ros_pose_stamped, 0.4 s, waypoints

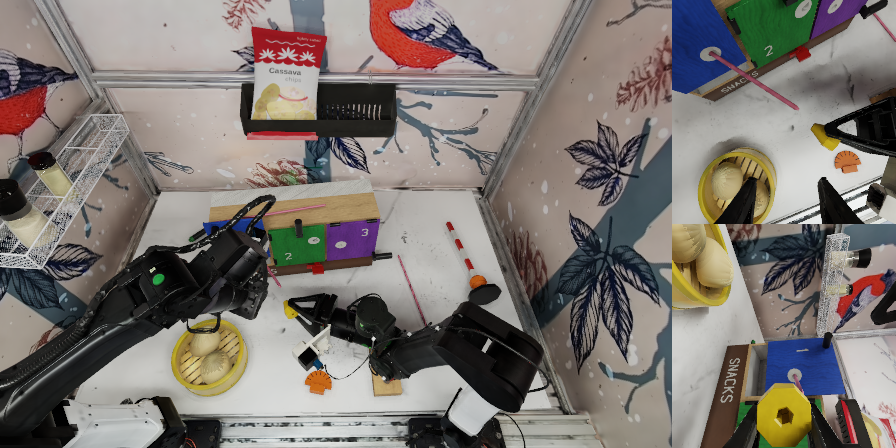R 228 44 172, 37 93 -4, 12 -1 99, 29. L 212 117 276, 49 -17 -86, -38 -93 -3, 41. Camera -116 -31 883, 63 -2 -77, -1 -100 2
right_pose: {position: {x: 0.2277, y: 0.0437, z: 0.1720}, orientation: {x: 0.175, y: 0.699, z: 0.687, w: 0.092}}
right_gripper: {position: 0.0292}
left_pose: {position: {x: 0.2120, y: 0.1170, z: 0.2759}, orientation: {x: 0.945, y: -0.189, z: 0.265, w: 0.039}}
left_gripper: {position: 0.0412}

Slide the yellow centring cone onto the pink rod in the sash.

right_pose: {position: {x: 0.2337, y: 0.0506, z: 0.1859}, orientation: {x: 0.166, y: 0.688, z: 0.700, w: 0.093}}
right_gripper: {position: 0.0000}
left_pose: {position: {x: 0.2092, y: 0.1044, z: 0.2789}, orientation: {x: 0.948, y: -0.200, z: 0.244, w: 0.046}}
left_gripper: {position: 0.0423}
